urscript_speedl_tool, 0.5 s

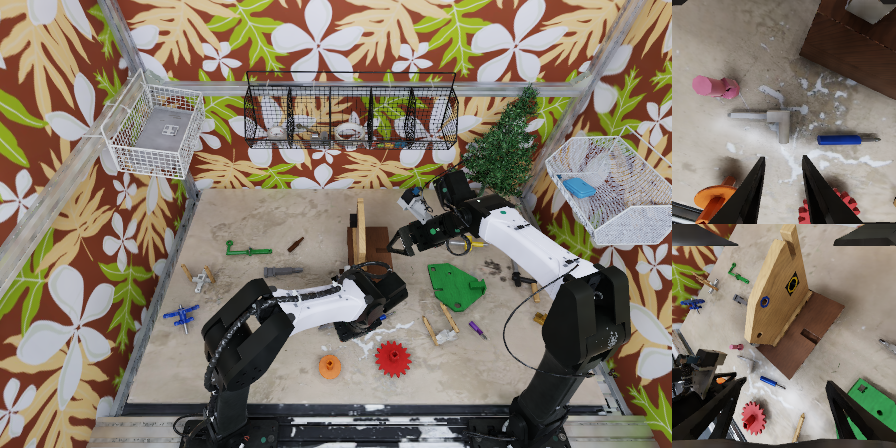R 168 687 516, -57 78 24, 74 36 57, 91. L 39 821 361, -10 96 25, 92 -1 38, 35. Camera 874, 0 77 64, 100 0 0

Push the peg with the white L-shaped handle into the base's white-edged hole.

speedl(in_tool([0.000, 0.000, 0.000, 0.00, 0.00, 0.00]), a=5) # right
rq_move(0) # right
speedl(in_tool([-0.004, -0.010, 0.056, 0.02, 0.00, 0.01]), a=5) # left
rq_move(161) # left
